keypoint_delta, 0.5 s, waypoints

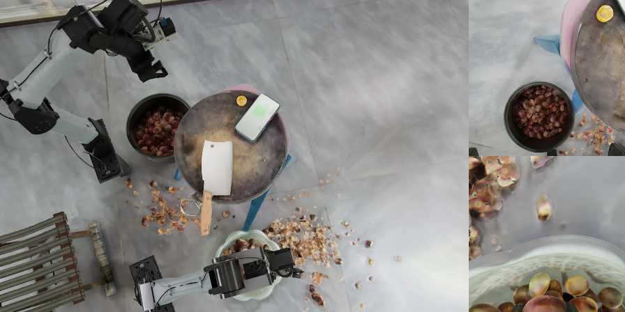R 129 1390 2, 24 97 -4, -23 2 -97, 29. L -206 887 529, 43 88 18, 43 -2 -90, 92. Camera 1468, 0 96 28, 100 0 0

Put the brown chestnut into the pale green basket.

R498507497490502465503500522 L500500500
